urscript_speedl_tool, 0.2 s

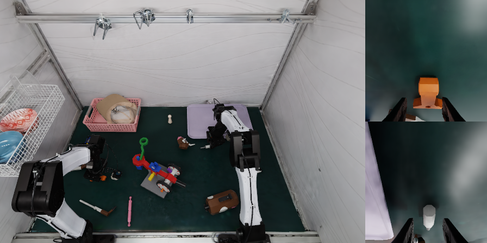R 152 874 584, -26 96 -6, 23 0 -97, 40. L -403 875 407, -21 97 7, -17 3 -98, 44. Camera 900, 0 76 65, 100 0 0

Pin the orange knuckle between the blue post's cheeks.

speedl(in_tool([0.000, 0.000, 0.000, 0.00, 0.00, 0.00]), a=5) # right
rq_move(141) # right
speedl(in_tool([0.002, 0.001, -0.002, 0.00, 0.00, 0.00]), a=5) # left
rq_move(131) # left
